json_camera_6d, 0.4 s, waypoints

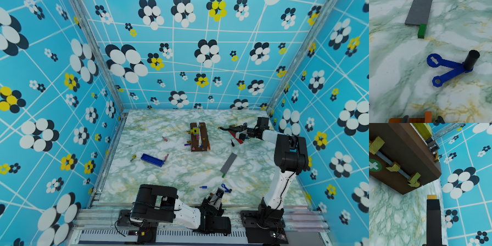R 295 41 951, -91 -14 39, 3 -96 -29, 12. L 164 388 784, 43 -21 88, 86 40 -32, 24. Camera 883, -1 -64 -77
{"right": {"position": [0.295, 0.041, 0.951], "rotation": [-0.415, 0.254, -0.874, 0.025, -0.956, -0.291], "gripper": 0.012}, "left": {"position": [0.164, 0.388, 0.784], "rotation": [0.284, -0.891, -0.354, 0.859, 0.400, -0.320], "gripper": 0.024}}

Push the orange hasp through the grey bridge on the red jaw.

{"right": {"position": [0.293, 0.040, 0.940], "rotation": [-0.382, 0.250, -0.890, 0.032, -0.958, -0.283], "gripper": 0.000}, "left": {"position": [0.170, 0.384, 0.783], "rotation": [0.273, -0.900, -0.339, 0.855, 0.389, -0.344], "gripper": 0.025}}
